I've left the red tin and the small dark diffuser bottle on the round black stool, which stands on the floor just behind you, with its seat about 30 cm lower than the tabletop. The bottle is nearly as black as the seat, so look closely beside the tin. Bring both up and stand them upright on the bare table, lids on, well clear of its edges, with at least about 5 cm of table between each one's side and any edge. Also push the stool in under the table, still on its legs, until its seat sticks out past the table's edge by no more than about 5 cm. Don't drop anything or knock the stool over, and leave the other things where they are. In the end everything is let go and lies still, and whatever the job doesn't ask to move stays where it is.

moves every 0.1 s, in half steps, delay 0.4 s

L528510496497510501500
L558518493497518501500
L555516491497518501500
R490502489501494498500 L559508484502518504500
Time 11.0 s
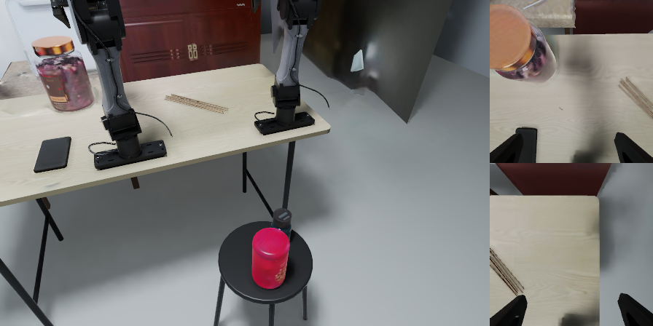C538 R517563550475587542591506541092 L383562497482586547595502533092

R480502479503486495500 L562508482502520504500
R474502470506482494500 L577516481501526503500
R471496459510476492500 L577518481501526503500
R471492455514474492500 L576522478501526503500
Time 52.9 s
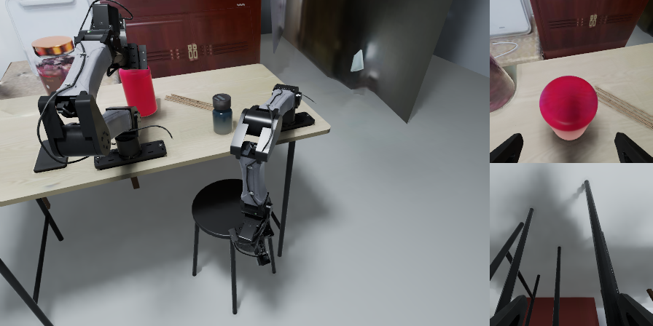C538 R502722424493595530408505461091 L411588489489548587599502511092

R474478636543490510500
R478476638546490509500
R493474612544488508500
R507472586541488506500
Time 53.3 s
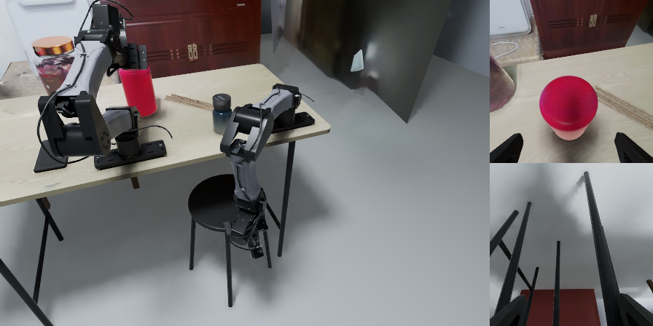C538 R498722431491594533408504462091 L411588489489548587599502511092

R525464548536490503500
R536456522536492503500
R546428497532494501500
R543404475525496501500
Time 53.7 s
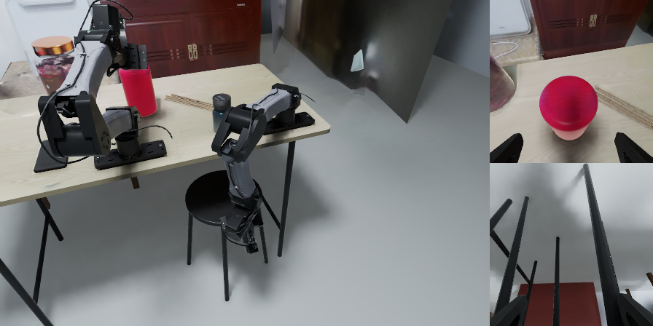C538 R494722436488592538407503462091 L411588489489548587599502511092

R535368472522500502500
R526342460515504502500
R518372478513504501500
R513414513516504500500
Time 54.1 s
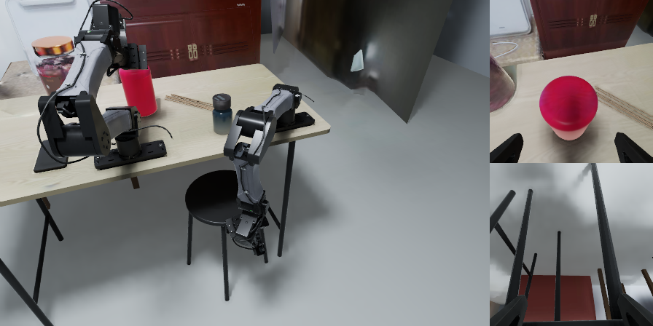C538 R501719434485588545410507457091 L411588489489548587599502511092

R514454546523504497500
R513468557524502496500
R511470548519500495500
R511472544518500497500
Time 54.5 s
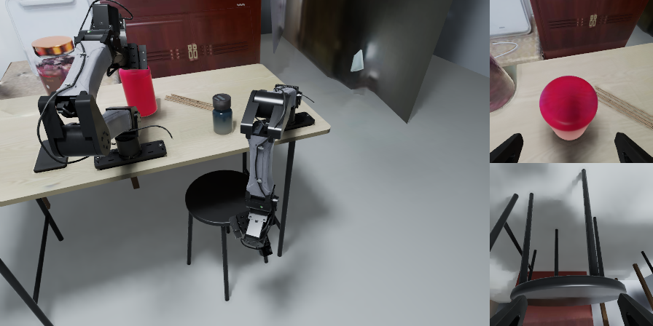C538 R502703422483589542409502458091 L411588489489548587599502511092

R507474535515500498500
R503476518510500499500
R497482501
R496486495
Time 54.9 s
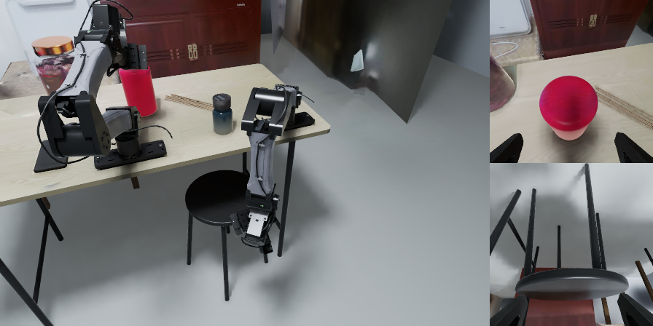C538 R504702426484587548409506459091 L411588489489548587599502511092

R496492495
hold
hold
hold
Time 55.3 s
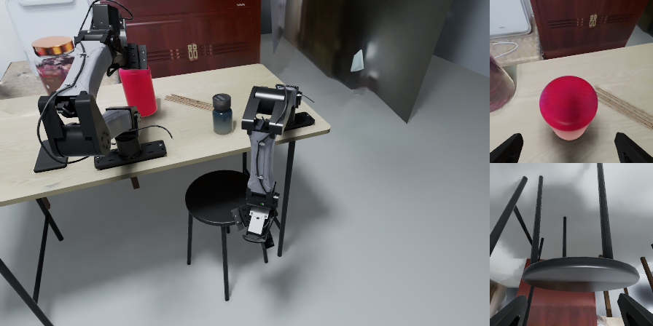C538 R504699429486584552409509460091 L411588489489548587599502511092

hold
hold
hold
hold
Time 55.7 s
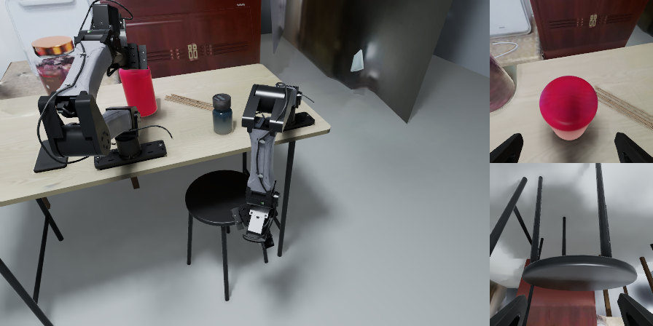C538 R504699428486584552409509460091 L411588489489548587599502511092

hold
hold
hold
hold
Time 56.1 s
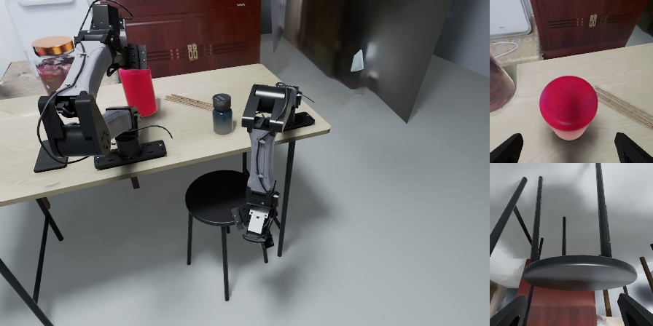C538 R504699428486584552409509460091 L411588489489548587599502511092

hold
hold
hold
hold
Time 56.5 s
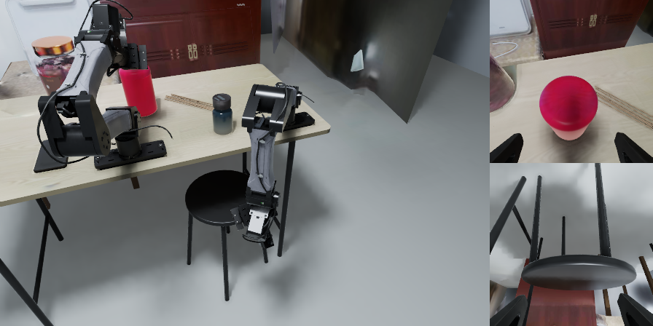C538 R504699428485584552409509459091 L411588489489548587599502511092

done
